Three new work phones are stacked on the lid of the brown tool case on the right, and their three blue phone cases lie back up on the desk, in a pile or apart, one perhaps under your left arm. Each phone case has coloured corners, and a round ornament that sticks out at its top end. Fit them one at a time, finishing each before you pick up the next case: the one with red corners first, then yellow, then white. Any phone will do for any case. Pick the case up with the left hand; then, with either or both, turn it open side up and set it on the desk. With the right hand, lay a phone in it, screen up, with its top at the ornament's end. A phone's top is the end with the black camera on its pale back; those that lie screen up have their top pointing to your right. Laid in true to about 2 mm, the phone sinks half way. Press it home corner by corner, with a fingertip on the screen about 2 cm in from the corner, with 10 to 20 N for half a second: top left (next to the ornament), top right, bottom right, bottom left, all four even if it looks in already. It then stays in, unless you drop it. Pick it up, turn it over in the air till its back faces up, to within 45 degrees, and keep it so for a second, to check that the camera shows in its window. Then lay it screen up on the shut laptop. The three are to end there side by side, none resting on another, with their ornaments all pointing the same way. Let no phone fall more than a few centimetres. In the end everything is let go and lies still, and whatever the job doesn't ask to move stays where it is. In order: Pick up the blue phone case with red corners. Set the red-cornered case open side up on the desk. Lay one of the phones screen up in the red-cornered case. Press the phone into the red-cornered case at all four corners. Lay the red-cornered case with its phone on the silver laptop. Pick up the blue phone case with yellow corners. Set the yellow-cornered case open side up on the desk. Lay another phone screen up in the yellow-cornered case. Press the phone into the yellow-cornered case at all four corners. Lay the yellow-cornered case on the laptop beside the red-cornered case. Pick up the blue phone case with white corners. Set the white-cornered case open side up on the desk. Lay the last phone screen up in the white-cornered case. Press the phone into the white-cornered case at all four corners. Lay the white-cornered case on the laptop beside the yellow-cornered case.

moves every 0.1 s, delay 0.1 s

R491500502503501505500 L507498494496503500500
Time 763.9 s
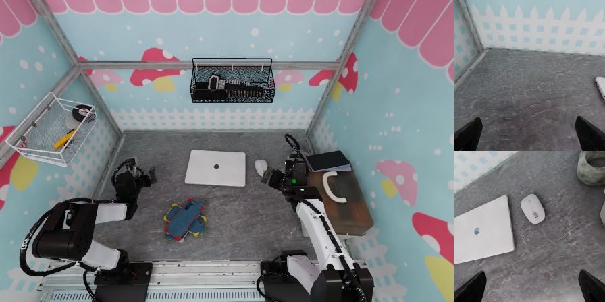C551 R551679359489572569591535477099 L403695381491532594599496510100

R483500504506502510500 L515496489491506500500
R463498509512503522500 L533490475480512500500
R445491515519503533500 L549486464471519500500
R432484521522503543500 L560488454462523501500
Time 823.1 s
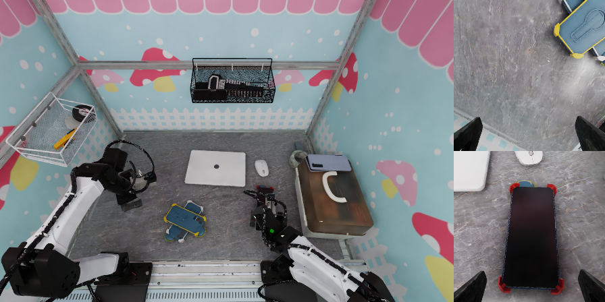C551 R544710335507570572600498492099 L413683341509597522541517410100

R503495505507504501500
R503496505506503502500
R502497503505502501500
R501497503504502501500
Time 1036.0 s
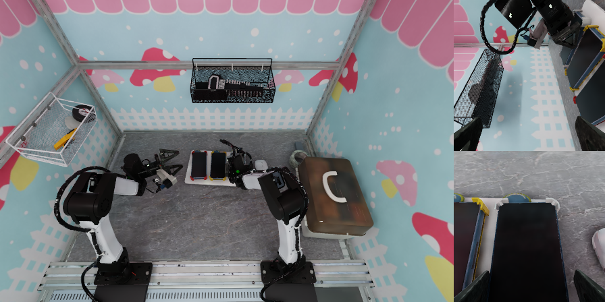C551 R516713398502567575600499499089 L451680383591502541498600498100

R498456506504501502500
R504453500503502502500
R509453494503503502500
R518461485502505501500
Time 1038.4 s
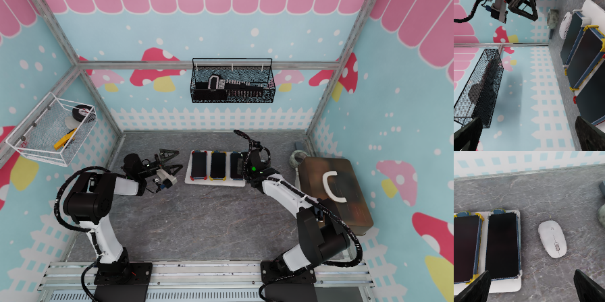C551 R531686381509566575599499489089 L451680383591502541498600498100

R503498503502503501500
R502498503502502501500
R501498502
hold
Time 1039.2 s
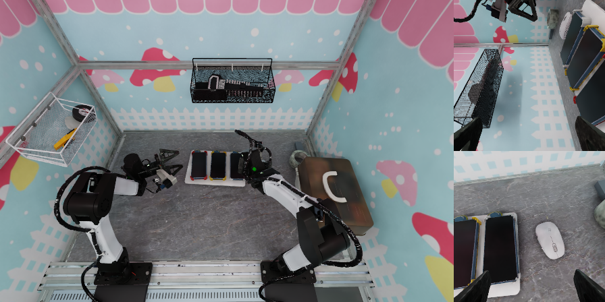C551 R532685382510564576599500486089 L451680383591502541498600498100

hold
hold
hold
hold
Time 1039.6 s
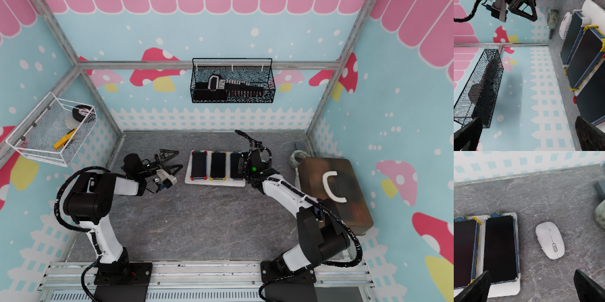C551 R532685382510564576599500486089 L451680383591502541498600498100

hold
hold
hold
hold
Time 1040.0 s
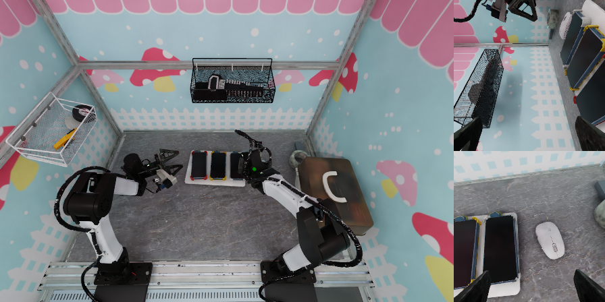C551 R532685382510564576599500486089 L451680383591502541498600498100

done
